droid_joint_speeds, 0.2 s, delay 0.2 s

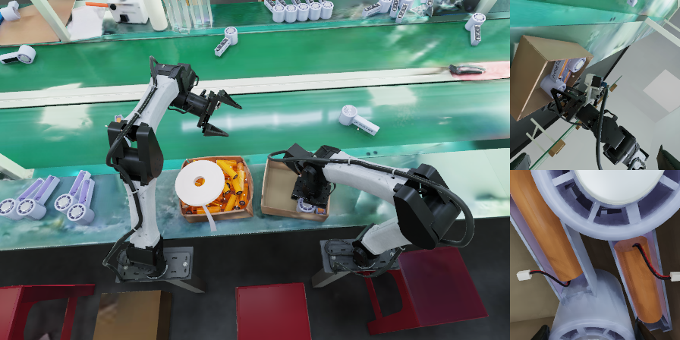R joints 41 84 50 -58 0 62, 166 -161 61, -2 -1 -100, -36 -93 2, 58. L joints -13 129 120 -86 66 -30, 381 65 214, -23 -88 -41, 47 -47 75, 91. Camera -151 3 899, 46 0 -89, -4 -100 -2

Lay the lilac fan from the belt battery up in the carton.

[0.01, -0.02, 0.00, 0.03, 0.06, 0.02, 0.14, 0.00, 0.00, 0.00, 0.00, 0.00, 0.00, 0.00]
